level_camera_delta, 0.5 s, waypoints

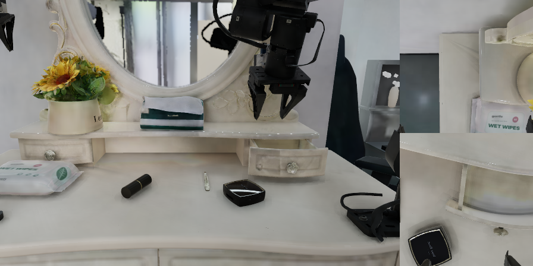R 146 104 574, -4 93 36, 99 -2 15, 52. L -487 -28 672, -2 90 44, 100 0 3, 92. Camera 269, 0 25 97, 100 -1 0

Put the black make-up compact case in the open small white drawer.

R472598395553464518539 L500500500
